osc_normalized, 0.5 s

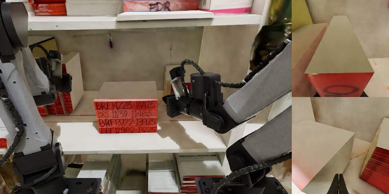R 276 -65 125, 82 51 -26, 53 -85 1, 3. L 395 333 159, 98 4 -18, 2 -100 -8, 34. Camera -244 3 424, 87 0 -49, 0 -100 -1

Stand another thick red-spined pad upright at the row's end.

[-0.001, -0.003, -0.005, -0.003, 0.005, -0.002, 0.92, -0.051, -0.028, -0.196, -0.069, 0.176, -0.001, 1.00]
